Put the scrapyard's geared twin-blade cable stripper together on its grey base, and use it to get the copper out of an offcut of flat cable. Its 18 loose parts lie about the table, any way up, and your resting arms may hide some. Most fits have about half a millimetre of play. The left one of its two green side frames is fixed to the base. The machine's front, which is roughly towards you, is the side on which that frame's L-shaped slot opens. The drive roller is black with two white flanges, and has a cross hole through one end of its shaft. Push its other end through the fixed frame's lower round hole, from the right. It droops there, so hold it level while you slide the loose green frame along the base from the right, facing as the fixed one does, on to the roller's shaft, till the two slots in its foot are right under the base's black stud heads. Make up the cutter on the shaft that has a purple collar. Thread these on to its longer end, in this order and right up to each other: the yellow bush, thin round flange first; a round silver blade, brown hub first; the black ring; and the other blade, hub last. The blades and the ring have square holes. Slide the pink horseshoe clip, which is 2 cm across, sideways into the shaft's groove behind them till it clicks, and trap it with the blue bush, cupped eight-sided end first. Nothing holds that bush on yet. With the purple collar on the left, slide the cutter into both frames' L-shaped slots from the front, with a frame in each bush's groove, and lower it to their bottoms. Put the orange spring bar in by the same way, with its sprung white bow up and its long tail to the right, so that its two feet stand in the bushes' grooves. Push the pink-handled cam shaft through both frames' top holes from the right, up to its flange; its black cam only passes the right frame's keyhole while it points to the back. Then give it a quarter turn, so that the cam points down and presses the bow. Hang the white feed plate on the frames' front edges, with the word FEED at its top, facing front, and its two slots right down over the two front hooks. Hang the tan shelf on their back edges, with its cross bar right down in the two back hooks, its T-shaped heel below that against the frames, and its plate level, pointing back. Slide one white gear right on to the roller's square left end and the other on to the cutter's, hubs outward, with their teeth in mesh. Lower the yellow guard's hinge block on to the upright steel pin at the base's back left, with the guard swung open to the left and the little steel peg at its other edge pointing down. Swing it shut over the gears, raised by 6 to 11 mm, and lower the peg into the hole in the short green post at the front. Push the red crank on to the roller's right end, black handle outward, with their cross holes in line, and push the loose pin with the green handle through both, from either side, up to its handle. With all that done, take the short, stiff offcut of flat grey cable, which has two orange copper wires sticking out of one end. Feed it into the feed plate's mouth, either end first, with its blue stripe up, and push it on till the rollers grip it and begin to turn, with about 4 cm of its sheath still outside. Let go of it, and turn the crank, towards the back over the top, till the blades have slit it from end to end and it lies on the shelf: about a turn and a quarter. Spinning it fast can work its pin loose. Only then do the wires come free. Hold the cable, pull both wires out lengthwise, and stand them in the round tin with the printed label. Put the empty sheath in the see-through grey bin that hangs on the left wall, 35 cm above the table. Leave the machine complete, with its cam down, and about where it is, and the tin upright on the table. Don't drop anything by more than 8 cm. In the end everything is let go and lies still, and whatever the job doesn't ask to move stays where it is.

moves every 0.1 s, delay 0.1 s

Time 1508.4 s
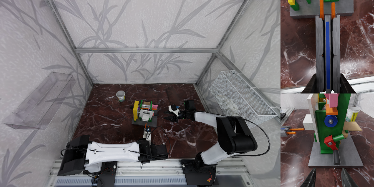C551 R550676335407534514515501599044 L513678286503589545598505483036

L486497489496499503490
L486497489496499503490
L486497489496499503490
L486497488496500503490
L487497488496500503490
L487497488496500503490
L487497489496499503490
L487497489496499503490
L487498489496499503490
L487498488496500503490
L487498488496500504490
L487497489496500503490
L487497489496499503490
L487497489496499503490
L487497488496500503490
L487497488496500503490
L487497488496500503490
L487497489496499503490
L487497489496499503490
L488498490496499503490
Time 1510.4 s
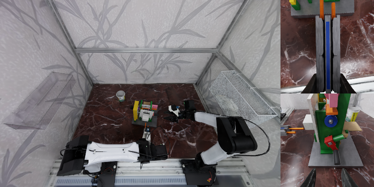C551 R550676335407534514515501599044 L512677286503589545598505483036

L489500490496500503490
L490500490496500503490
L490500490496500503490
L490499490496500503490
L490499490496500503490
L490499490496500503490
L491499490496500503490
L491499490496500503490
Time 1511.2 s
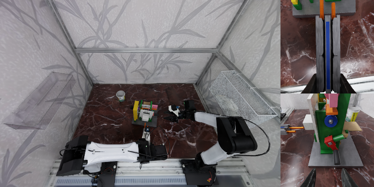C551 R550676335407534514515501599044 L511677285502589545598506483036

L493500491497500502490
L494500492497499501490
L495500493497499501490
L494500493497499501490
